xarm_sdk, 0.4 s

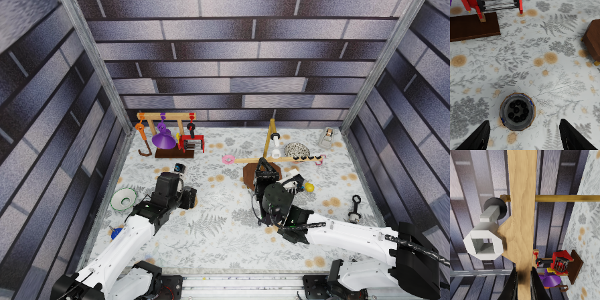R 309 -61 297, 100 4 -2, -2 -1 -100, 14. L 295 207 138, 69 -21 -69, -25 -97 4, 73. Camera -120 59 893, 63 0 -78, 0 -100 0
right.set_servo_cartesian([309.2, -61.0, 296.6, -91.4, -0.6, -87.8])
right.set_gripper_position(131)
left.set_servo_cartesian([295.0, 207.3, 138.2, 176.3, -46.1, -11.7])
left.set_gripper_position(658)

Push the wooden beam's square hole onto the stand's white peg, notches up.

right.set_servo_cartesian([309.3, -67.0, 306.2, -90.4, 0.9, -88.8])
right.set_gripper_position(0)
left.set_servo_cartesian([295.2, 207.4, 138.0, 176.3, -46.0, -11.7])
left.set_gripper_position(664)
